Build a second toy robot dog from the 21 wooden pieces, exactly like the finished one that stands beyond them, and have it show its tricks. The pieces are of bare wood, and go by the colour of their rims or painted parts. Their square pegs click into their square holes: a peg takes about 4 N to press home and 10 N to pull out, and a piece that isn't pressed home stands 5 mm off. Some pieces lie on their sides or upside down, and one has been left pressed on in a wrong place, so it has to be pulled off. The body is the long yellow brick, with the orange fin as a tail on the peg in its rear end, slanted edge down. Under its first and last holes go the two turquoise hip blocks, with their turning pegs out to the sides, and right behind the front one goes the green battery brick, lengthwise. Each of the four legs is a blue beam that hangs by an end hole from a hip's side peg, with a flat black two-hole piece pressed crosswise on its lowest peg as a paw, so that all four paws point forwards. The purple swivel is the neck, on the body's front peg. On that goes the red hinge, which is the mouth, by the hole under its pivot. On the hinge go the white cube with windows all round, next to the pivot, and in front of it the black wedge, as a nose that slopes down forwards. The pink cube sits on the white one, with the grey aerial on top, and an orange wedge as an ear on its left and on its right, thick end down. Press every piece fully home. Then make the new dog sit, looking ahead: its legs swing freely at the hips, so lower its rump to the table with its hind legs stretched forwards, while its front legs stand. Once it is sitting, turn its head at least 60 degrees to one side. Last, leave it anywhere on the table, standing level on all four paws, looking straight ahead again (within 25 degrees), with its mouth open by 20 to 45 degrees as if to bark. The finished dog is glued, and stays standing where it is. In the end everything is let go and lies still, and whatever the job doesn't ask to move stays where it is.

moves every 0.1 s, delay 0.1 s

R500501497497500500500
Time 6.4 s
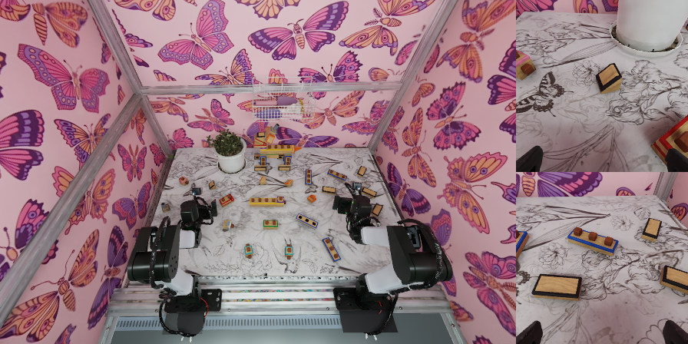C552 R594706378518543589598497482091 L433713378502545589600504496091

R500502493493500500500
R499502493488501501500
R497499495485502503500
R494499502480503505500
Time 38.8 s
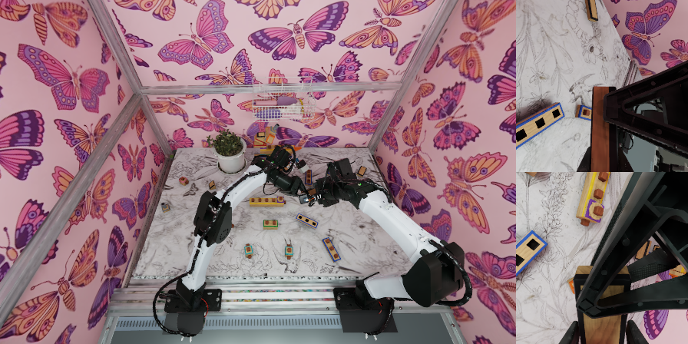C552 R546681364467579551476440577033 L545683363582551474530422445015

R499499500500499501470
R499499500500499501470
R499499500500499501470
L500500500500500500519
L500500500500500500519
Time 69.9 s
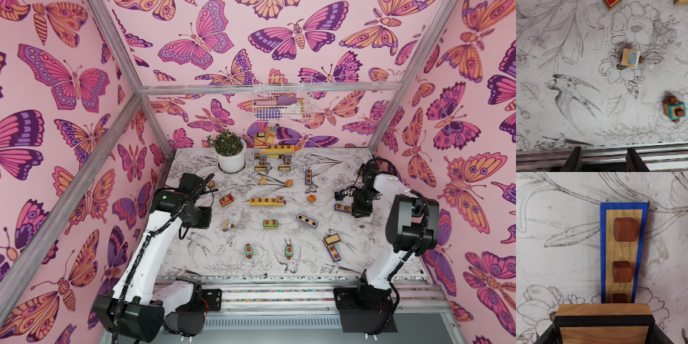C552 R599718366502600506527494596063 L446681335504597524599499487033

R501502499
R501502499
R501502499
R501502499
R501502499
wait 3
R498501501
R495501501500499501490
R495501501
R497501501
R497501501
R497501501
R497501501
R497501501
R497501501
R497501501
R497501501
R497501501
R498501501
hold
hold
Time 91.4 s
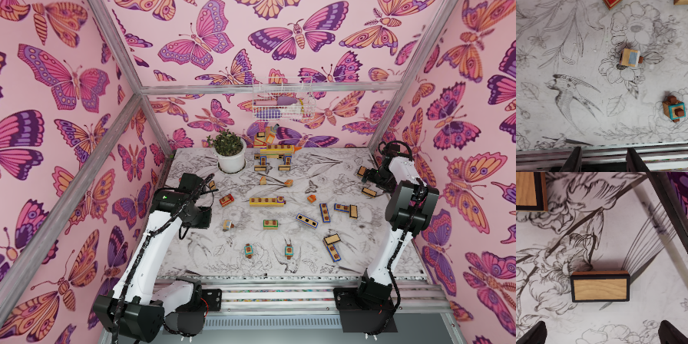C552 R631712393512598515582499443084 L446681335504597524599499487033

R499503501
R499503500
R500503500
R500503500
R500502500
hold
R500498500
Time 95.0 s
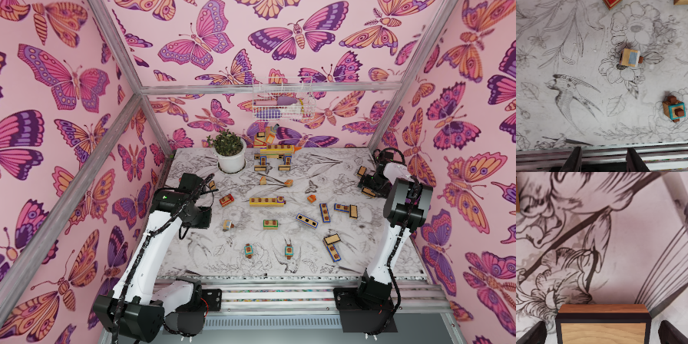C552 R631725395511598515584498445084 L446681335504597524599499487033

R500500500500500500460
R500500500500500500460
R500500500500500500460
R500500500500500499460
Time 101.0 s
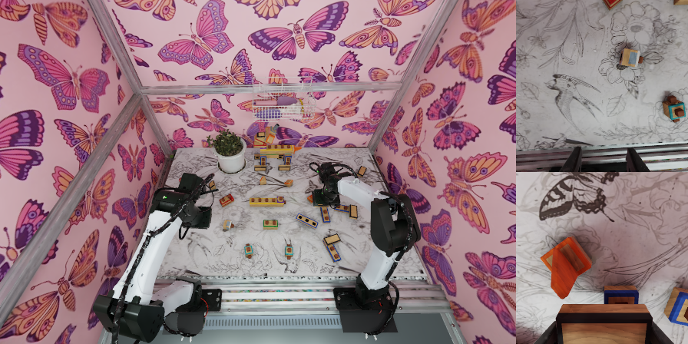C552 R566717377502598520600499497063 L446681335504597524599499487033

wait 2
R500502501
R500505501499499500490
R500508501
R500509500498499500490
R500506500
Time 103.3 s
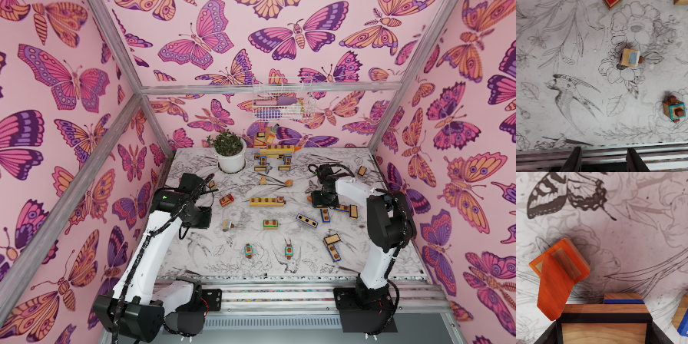C552 R566721377503598517600498497063 L446681335504597524599499487033

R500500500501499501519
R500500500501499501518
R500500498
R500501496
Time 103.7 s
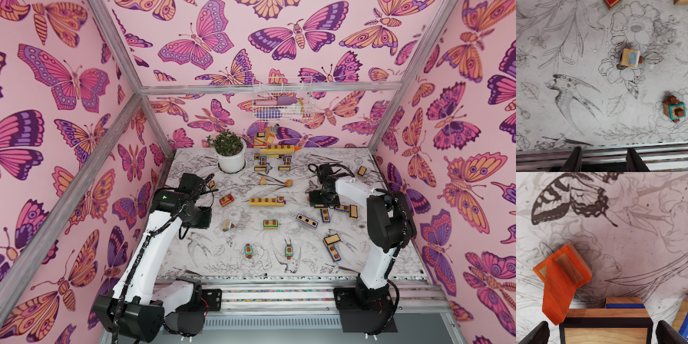C552 R566721378502598519600498497081 L446681335504597524599499487033

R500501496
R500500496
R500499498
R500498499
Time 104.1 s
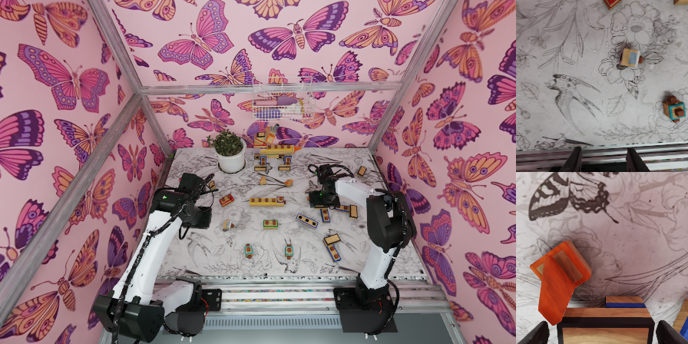C552 R566722377502598518600498498081 L446681335504597524599499487033

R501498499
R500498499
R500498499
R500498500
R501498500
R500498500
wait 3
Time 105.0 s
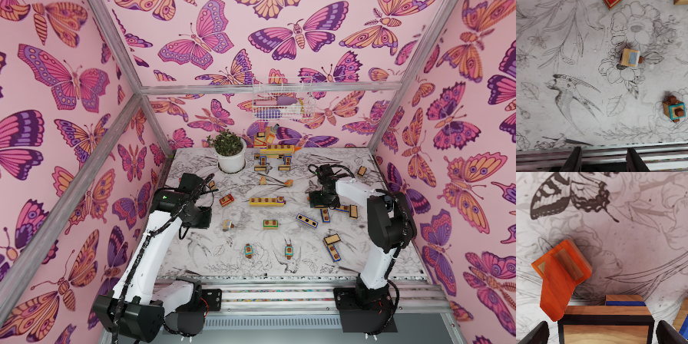C552 R566721377502598518600498498081 L446681335504597524599499487033

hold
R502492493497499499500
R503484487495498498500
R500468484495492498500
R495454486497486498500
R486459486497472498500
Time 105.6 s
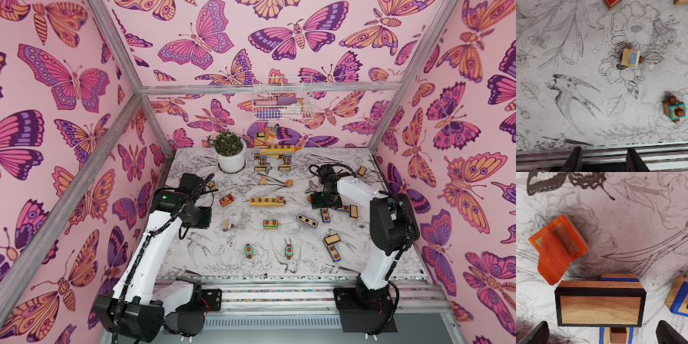C552 R567717373503599514600497501081 L446681335504597524599499487033

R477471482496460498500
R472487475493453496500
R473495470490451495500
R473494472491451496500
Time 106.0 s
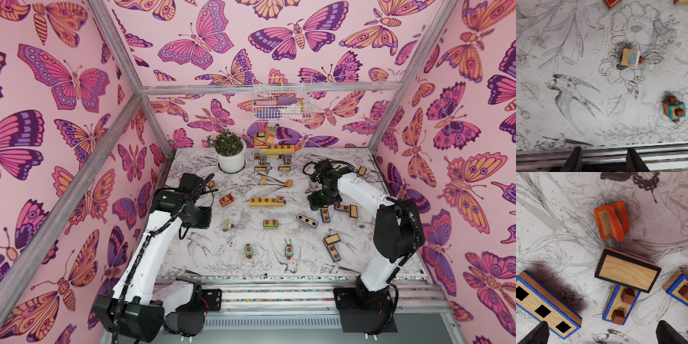C552 R560708368501599512593495536081 L446681335504597524599499487033

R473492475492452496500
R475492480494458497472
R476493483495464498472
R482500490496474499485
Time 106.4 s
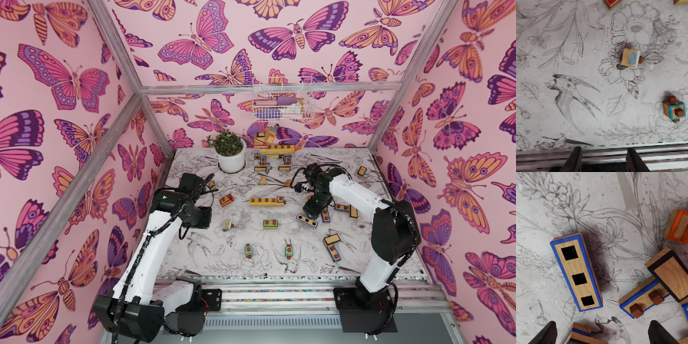C552 R551707360501600506571495570069 L446681335504597524599499487033

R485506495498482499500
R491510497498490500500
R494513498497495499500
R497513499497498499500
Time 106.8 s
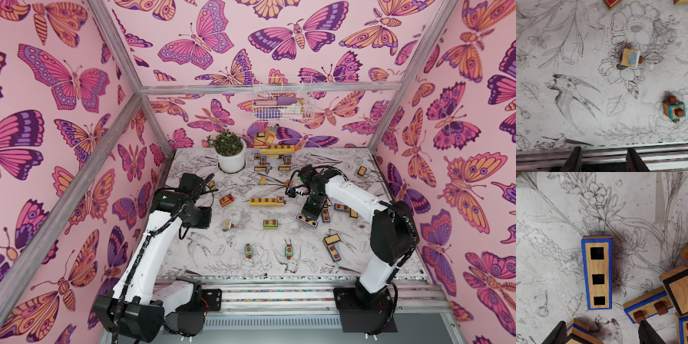C552 R546706357501600505554495584054 L446681335504597524599499487033

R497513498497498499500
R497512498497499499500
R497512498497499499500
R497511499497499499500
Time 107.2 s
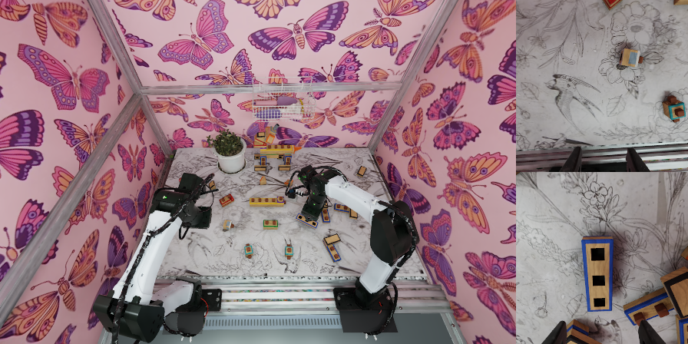C552 R546707357501600505553495584054 L446681335504597524599499487033

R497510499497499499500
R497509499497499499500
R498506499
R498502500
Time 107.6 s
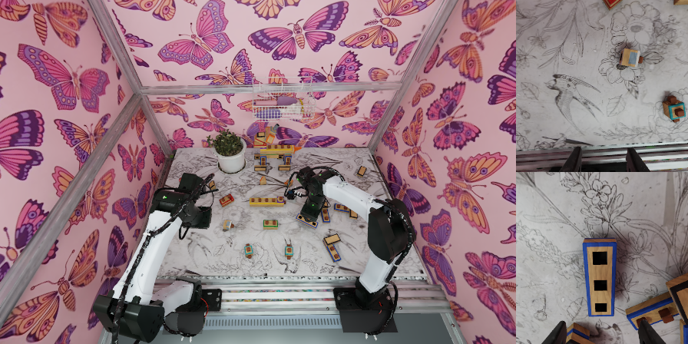C552 R546710357502600502553497585054 L446681335504597524599499487033

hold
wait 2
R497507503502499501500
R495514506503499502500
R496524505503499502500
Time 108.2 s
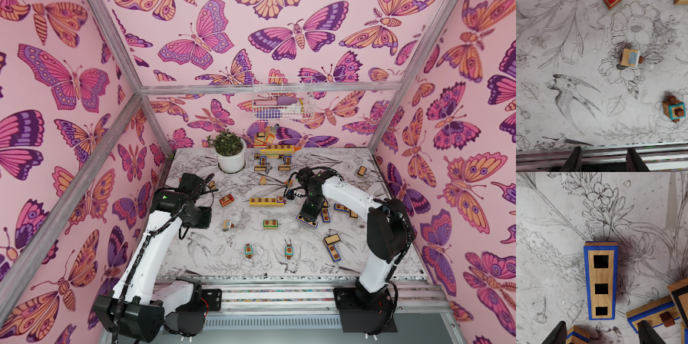C552 R545710357502600503553497585054 L446681335504597524599499487033

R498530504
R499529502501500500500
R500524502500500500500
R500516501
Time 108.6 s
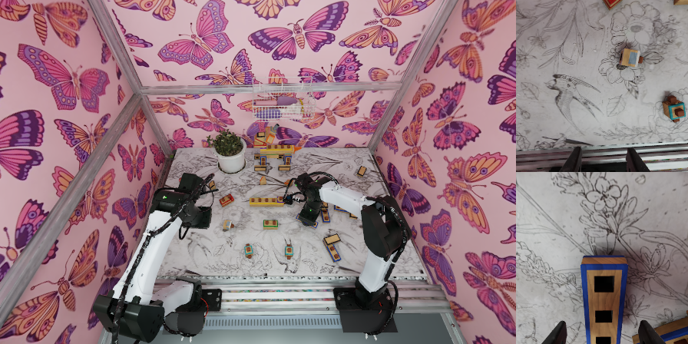C552 R545718356501600503552497586054 L446681335504597524599499487033

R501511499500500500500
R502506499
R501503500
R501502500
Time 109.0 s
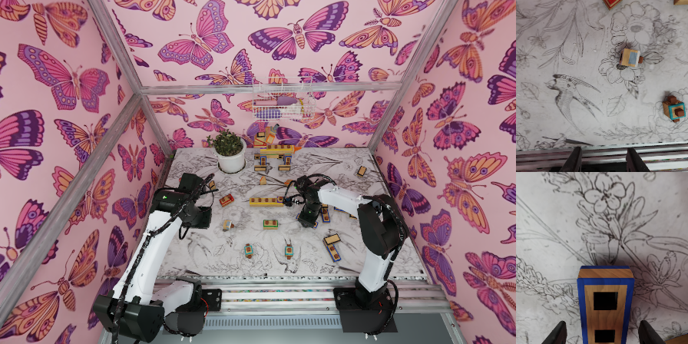C552 R545722356501600503551497586054 L446681335504597524599499487033

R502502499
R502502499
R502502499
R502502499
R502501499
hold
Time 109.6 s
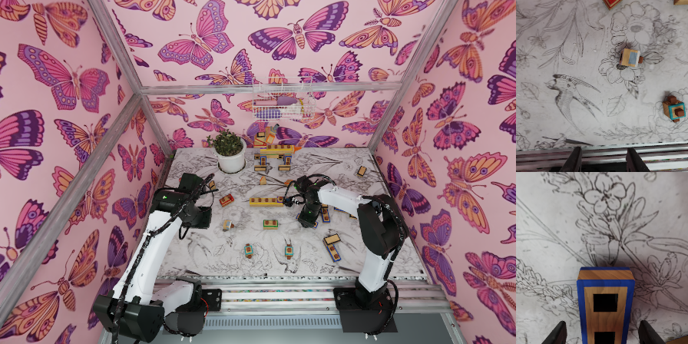C552 R545723356501600503551497586054 L446681335504597524599499487033

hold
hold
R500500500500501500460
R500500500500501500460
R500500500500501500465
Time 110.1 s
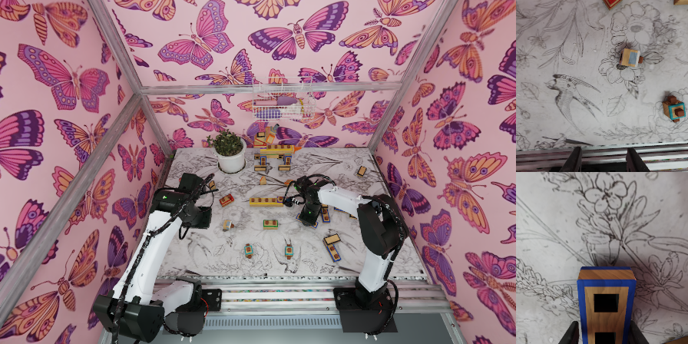C552 R545723356501600503551497586033 L446681335504597524599499487033

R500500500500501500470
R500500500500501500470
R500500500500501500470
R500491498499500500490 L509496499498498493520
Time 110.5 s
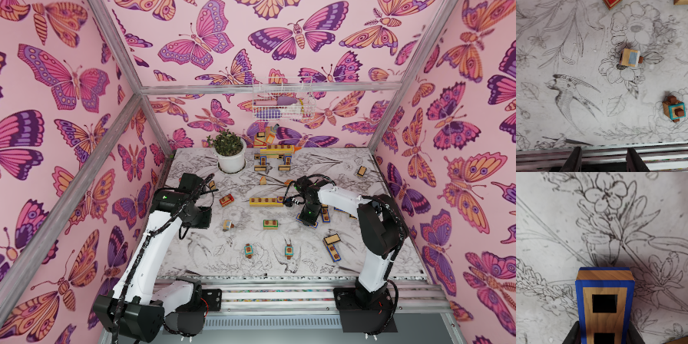C552 R545723356502600503551497586031 L446681335504597524599499487033

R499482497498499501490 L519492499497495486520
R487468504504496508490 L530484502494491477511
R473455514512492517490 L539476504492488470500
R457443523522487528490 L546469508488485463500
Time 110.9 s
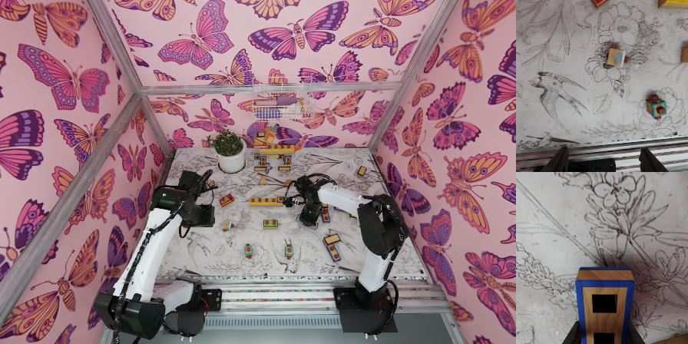C552 R544721355500600500551500586031 L450679336515596522599487491052

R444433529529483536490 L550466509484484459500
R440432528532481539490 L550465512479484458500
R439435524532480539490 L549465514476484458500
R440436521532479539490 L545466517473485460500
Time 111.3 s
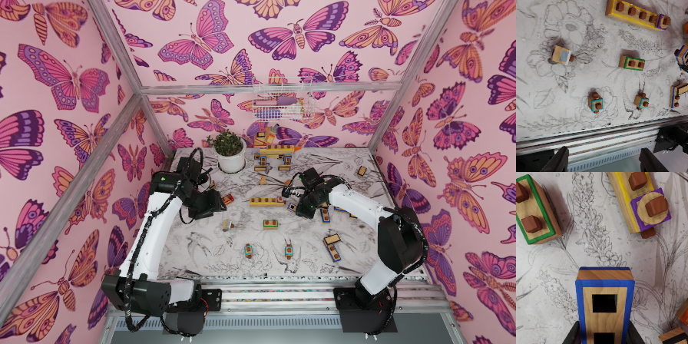C552 R533705360469593521541494591031 L462670341545588514588453510053

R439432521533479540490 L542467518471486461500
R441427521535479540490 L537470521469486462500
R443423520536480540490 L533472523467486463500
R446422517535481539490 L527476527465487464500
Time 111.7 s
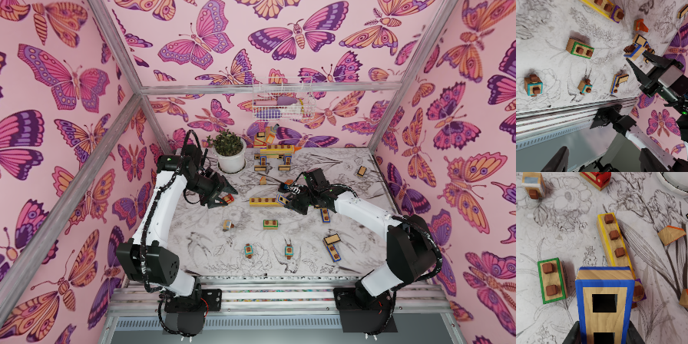C552 R521694363440574531531486594031 L472664349569572504567434533053

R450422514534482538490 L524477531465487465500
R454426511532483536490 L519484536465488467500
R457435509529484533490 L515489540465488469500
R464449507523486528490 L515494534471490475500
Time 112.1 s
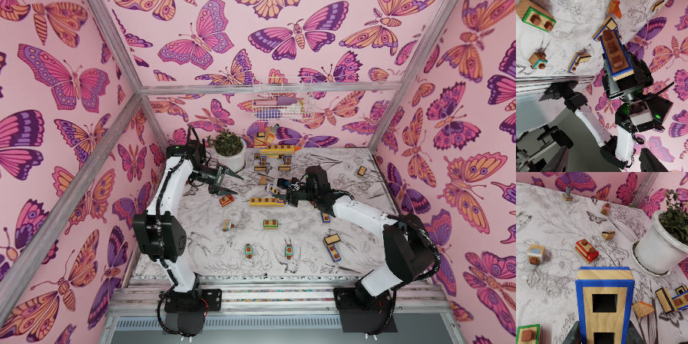C552 R508678367414537535523468592031 L479663361589545494538435566053

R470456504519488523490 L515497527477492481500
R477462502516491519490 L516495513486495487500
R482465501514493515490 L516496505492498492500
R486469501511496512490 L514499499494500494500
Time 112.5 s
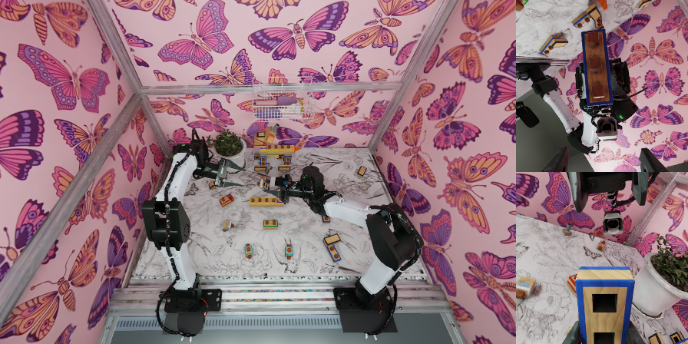C552 R501674369406519529521462590031 L482664369595532495523443579053

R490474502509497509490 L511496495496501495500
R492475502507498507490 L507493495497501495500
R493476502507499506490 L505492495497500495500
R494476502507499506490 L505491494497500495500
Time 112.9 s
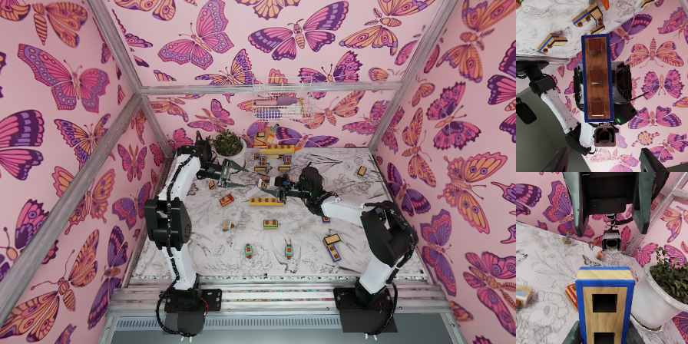C552 R499673369405513527520460589031 L485666370595531494523446581053

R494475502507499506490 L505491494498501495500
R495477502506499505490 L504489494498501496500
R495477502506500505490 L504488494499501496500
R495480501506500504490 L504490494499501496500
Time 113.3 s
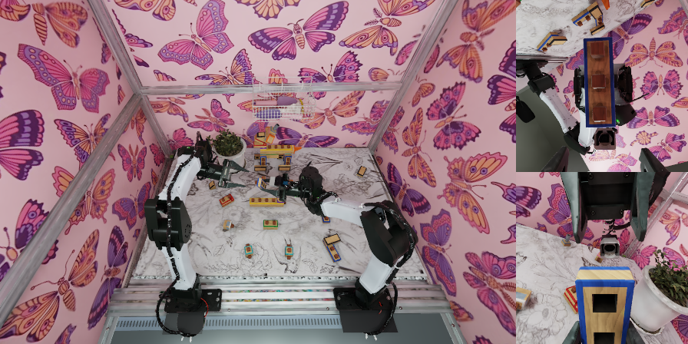C552 R499672369404512527520459589031 L485667370595530494522447582053

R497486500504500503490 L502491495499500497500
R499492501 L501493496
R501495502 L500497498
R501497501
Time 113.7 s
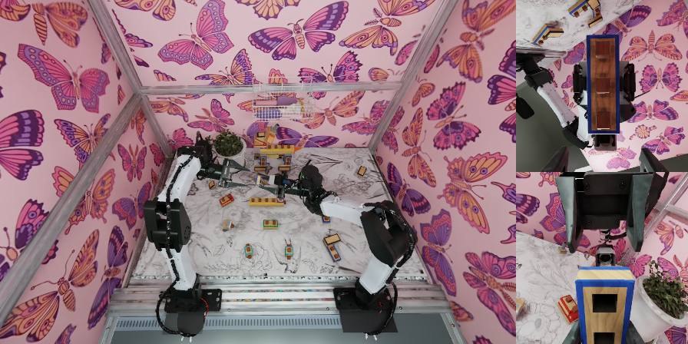C552 R497668369404507526521456587031 L486664368596526493520446582053

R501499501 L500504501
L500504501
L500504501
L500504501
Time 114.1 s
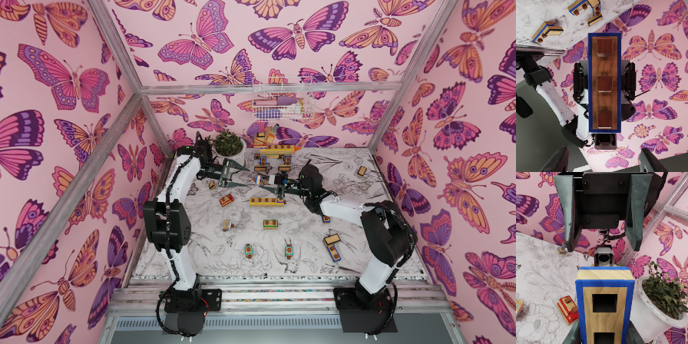C552 R497668369404507526521456587031 L486663368596526493520447582053

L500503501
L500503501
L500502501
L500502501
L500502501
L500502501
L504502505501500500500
